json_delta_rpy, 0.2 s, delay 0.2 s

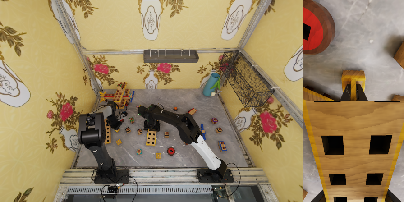R 295 65 27, -2 -1 -100, -11 -99 1, 63. L 317 332 32, 1 -1 -100, -65 -76 0, 5. Camera -141 58 882, 65 1 -76, 0 -100 -2

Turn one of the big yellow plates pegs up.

{"right": {"position": {"x": 0.9, "y": 1.1, "z": 1.0}, "grip": 0.90}, "left": {"position": {"x": 0.1, "y": -0.3, "z": -0.3}, "grip": 0.25}}
